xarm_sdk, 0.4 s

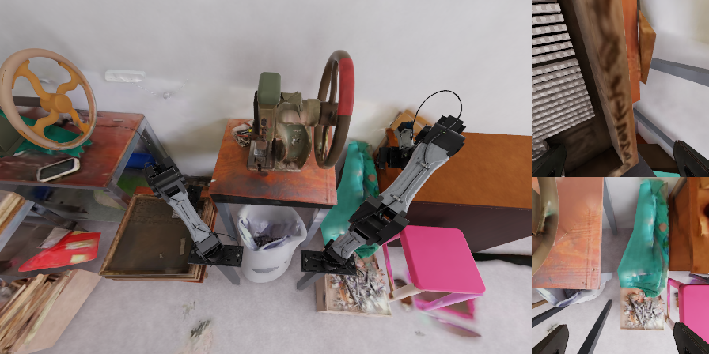R 277 -382 311, 46 3 -89, 0 -100 -4, 92. L 290 389 -103, 48 -7 -87, 87 -11 49, 92. Camera -193 18 916, 53 3 -85, 7 -100 1
right.set_servo_cartesian([277.4, -381.6, 310.9, -177.6, -27.2, -0.9])
right.set_gripper_position(850)
left.set_servo_cartesian([289.6, 389.1, -102.6, 150.9, 0.2, 82.7])
left.set_gripper_position(847)

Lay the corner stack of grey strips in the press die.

right.set_servo_cartesian([277.5, -381.6, 311.0, -177.6, -27.2, -0.9])
left.set_servo_cartesian([266.2, 384.9, -71.1, 149.4, -8.5, 67.1])
left.set_gripper_position(693)
